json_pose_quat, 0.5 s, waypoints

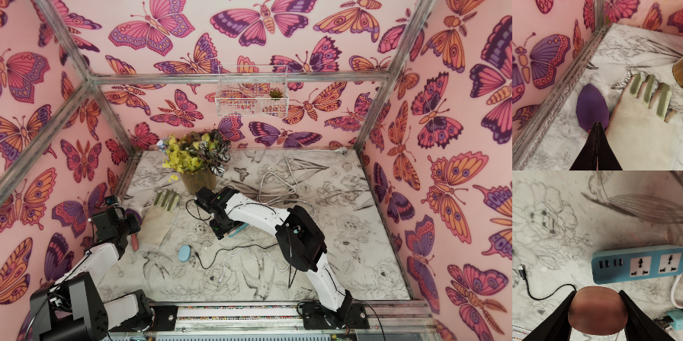R 272 47 70, 17 4 -99, 55 -83 6, 57. L 311 426 85, 72 29 -63, 38 -93 1, 2. Camera -120 -58 888, 63 0 -77, -1 -100 -1
{"right": {"position": [0.272, 0.047, 0.070], "rotation": [0.007, 0.953, 0.290, 0.085], "gripper": 0.057}, "left": {"position": [0.311, 0.426, 0.085], "rotation": [0.079, -0.886, -0.176, -0.423], "gripper": 0.002}}

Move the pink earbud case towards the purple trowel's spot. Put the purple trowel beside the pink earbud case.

{"right": {"position": [0.275, 0.057, 0.079], "rotation": [-0.010, 0.950, 0.293, 0.105], "gripper": 0.038}, "left": {"position": [0.276, 0.419, 0.071], "rotation": [0.093, -0.886, -0.204, -0.407], "gripper": 0.030}}
